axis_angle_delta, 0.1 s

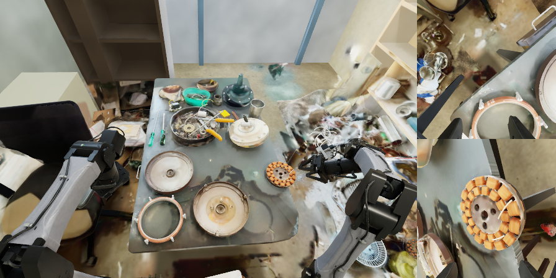R 394 -415 103, 34 58 -74, -24 -70 -67, 58. L 298 313 186, 15 20 -97, 77 -63 -1, 44. Camera -43 16 825, 65 -4 -76, -4 -100 2

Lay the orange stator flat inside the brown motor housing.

right position: 0.6 1.1 0.7; rotation: 0.98 -0.18 0.01 12.3; gripper: 5.9
left position: 0.0 0.0 0.0; rotation: -0.91 0.16 0.37 0.1; gripper: 4.5
